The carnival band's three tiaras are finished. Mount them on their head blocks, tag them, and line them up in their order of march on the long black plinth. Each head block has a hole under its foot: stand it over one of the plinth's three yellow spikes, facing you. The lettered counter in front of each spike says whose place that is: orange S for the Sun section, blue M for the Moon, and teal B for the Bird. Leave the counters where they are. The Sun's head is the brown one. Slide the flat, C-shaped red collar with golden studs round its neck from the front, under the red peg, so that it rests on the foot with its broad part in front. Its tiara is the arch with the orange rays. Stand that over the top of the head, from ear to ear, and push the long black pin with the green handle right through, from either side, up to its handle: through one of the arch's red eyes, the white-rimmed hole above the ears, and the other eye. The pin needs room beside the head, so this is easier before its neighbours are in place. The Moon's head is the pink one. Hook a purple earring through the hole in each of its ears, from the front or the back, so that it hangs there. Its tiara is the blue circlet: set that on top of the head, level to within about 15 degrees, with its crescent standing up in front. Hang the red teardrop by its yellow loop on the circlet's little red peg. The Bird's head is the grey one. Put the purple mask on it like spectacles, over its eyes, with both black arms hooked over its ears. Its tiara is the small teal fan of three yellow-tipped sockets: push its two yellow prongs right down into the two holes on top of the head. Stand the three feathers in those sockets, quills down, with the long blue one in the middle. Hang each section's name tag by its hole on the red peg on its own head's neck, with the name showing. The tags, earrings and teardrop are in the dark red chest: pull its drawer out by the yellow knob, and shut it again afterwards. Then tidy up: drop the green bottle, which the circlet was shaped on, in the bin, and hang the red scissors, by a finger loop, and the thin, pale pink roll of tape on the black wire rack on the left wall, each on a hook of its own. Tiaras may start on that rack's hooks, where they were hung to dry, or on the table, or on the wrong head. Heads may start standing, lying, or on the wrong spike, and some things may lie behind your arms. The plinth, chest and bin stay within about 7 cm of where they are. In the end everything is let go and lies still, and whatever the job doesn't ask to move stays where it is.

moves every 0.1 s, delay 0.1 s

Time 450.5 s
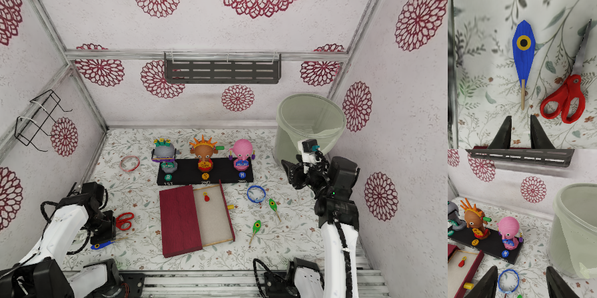C551 R555645357463533587592501539052 L403709316502600500470500596019

L499522511504500502500
L499520511503500502500
L499517510503500502500
L498514508
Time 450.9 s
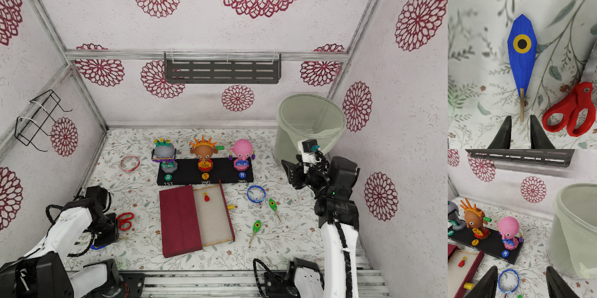C551 R555645357463533587592501539052 L404715317502600501471499596019

L498511506
L498509504500499501500
L498509502
L499509500
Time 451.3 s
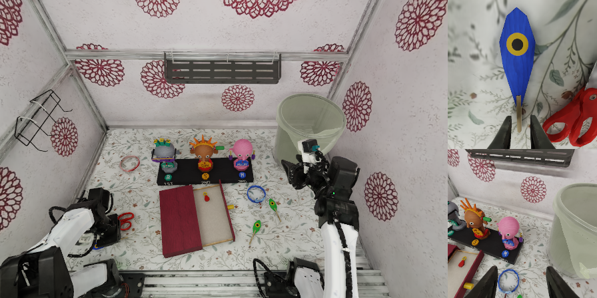C551 R555645357463533587592501539052 L404719318502600502471499596019

L499509499498499501500
L499507500
L498505501
L498503501
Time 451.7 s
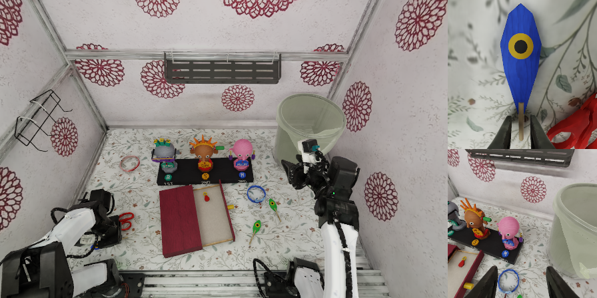C551 R555645357463533587592501539052 L404721317502600501471500596019

L498502501
L499502500
L499502500
L499501499
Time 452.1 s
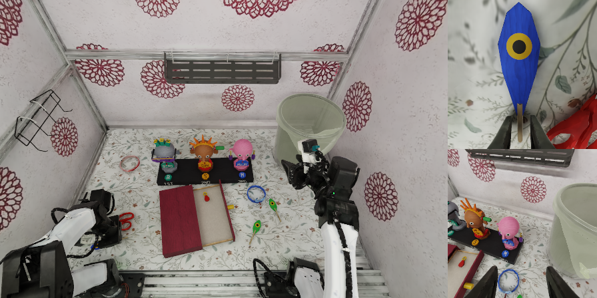C551 R555645357463533587592501539052 L404721317502600501471500596019

L499501500
hold
hold
hold
